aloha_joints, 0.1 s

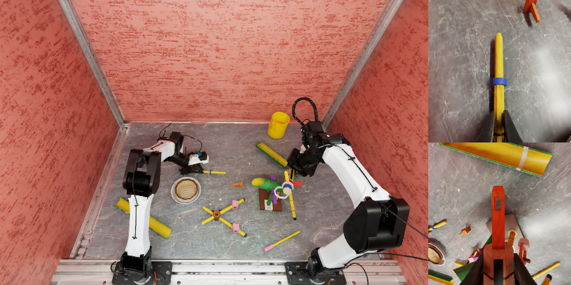R joints 4 91 82 -67 -11 37, 332 -249 170, 22 18 -96, -49 -83 -27, 28. L joints -9 133 94 -45 46 83, 419 116 15, -6 -72 -69, -100 8 1, 11. Camera -116 61 883, 63 -1 -77, 0 -100 1
[-0.159, 2.319, 1.635, -0.791, 0.810, 1.442, 0.12, 0.075, 1.588, 1.434, -1.172, -0.183, 0.646, 0.30]

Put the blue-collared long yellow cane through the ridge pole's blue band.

[-0.159, 2.319, 1.635, -0.791, 0.810, 1.442, 0.07, 0.075, 1.588, 1.434, -1.172, -0.183, 0.646, 0.00]
